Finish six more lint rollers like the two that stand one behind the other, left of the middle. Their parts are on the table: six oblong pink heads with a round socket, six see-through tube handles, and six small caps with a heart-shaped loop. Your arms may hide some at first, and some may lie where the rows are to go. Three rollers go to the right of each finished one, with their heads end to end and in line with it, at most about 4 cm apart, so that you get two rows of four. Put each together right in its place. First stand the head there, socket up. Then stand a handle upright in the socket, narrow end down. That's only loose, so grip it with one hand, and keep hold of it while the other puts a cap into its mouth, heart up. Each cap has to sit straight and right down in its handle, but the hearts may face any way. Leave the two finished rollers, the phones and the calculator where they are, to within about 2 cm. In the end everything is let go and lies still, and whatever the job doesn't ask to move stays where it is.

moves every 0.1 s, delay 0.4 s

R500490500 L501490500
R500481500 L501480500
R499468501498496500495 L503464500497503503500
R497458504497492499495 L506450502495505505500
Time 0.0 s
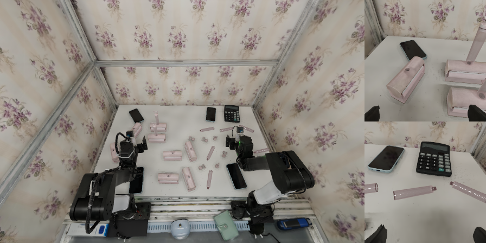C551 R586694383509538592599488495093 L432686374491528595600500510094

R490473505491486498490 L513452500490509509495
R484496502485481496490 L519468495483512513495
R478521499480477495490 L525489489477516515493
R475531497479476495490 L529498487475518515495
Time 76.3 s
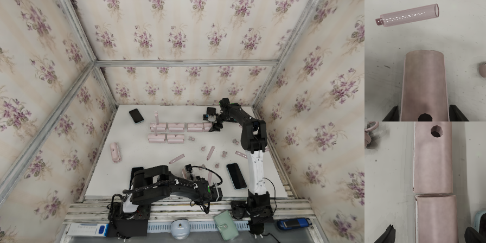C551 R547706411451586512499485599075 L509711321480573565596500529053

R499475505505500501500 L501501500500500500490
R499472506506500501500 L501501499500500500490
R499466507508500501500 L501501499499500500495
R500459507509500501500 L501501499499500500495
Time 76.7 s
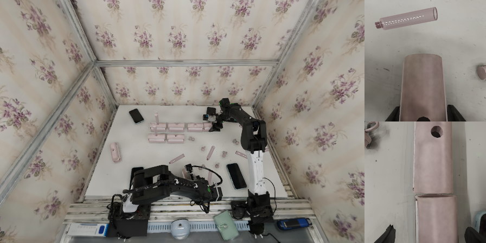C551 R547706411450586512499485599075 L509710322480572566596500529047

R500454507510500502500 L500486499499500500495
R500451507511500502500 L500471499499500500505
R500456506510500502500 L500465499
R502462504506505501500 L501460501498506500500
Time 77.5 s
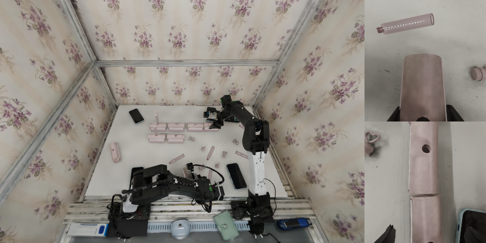C551 R547698412449584518500479598075 L511706322480572566596500528046

R521479497498527500495 L531480530492527501500
R519481502500522499500 L530483521493523498500
R523482502501523499500 L534481522494524496500
R525482501501525499500 L537481525495526495500
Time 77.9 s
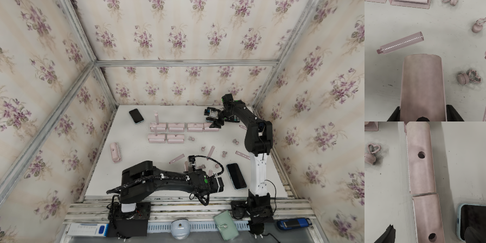C551 R547694410449584520511483598075 L511696327487574566599505514046

R523484499501521499500 L532481520496521493500
R525482500502523499495 L535479525497523492500
R527483500502525499495 L539479526497526492500
R532486495501528499493 L543475531497529491500
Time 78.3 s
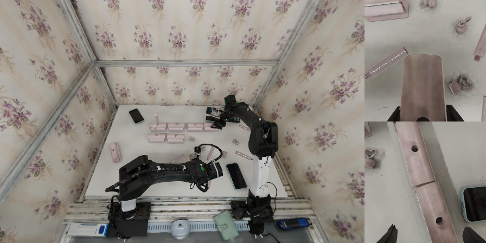C551 R551693408453584525531489595071 L516695336494579562599512493046

R534486494501530499495 L544473536498530491500
R535486495502531499494 L545476535499532492500
R535486496502531499500 L546479532499534493500
R535486497502531499495 L545478531500534492500
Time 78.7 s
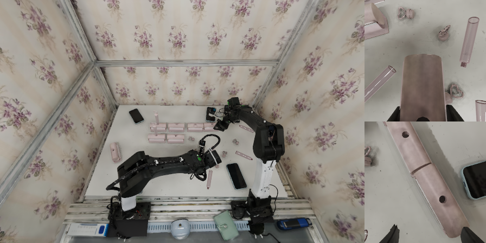C551 R557693404458586529548494587066 L521693344505582557596512474046

R535487497501531499500 L545476531501534491500
R534488496501531499495 L544475531503534490500
R534488495501532499500 L544474531504535489500
R534489493501532499500 L543476529505535489500
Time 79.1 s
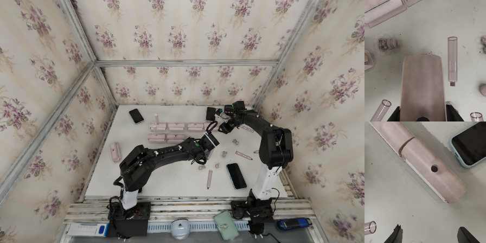C551 R566693399466587535569499572059 L528690357519584550587510451046

R535489493502532499500 L543477528505535489500
R536489493502532499495 L541479526506534489500
R536489494502532498495 L539481524506534489500
R535489494502531498494 L536487521506534489500
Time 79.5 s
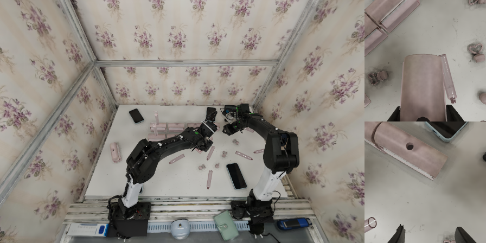C551 R574694395475589538586503551054 L536689368532585541570507429046

R535490492501531498500 L535490520507534488500
R536491490501531498495 L533497517507533487500
R536492489501532498500 L532502514507533487500
R536494486500532498500 L530505511507531486500
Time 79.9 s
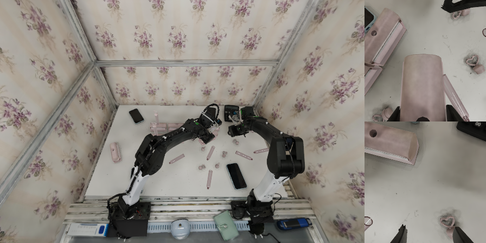C551 R582694390484591539596505526049 L543690378545584532549507413046

R536494485499532498500 L529504509507528486500
R536495484499531498500 L527501505507524485500
R536495484499531497500 L526495505508521485500
R536496482498531497500 L524484503507516485500
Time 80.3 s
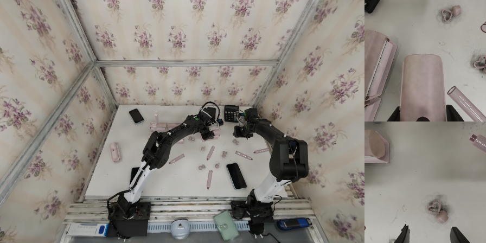C551 R590695386494592540600507499044 L548697385554582520525507404046

R535496482498531497500 L523475504507512485500
R535496482498531497500 L521470504506508486500
R535497481498531497500 L519470504505507487500
R535497481498531496500 L519471504505506487500
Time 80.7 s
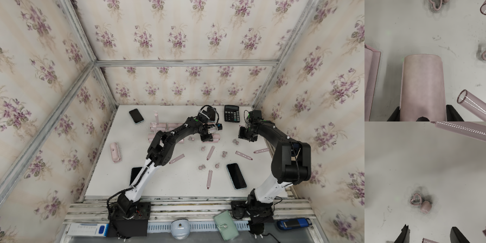C551 R598696382502593536596508473044 L551708387558581510508507401046

R535498480498531496500 L518472503505505487500
R534500480497531496500 L515477502504504489500
R534502481497531496500 L511481501503503492500
R533504482496531496500 L507485500501503494500
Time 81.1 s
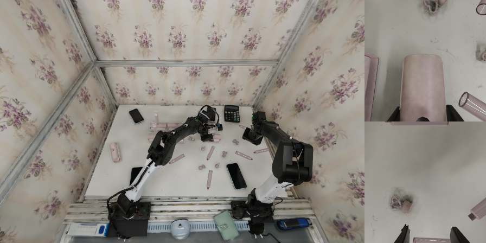C551 R607697377510595530585508448044 L552707387561579509504509400046

R533507483496531496500 L504489500501502497500
R526505487496523496500 L502491500
R525505490497521496500 L500492502
R523503493497520495500 L500494501
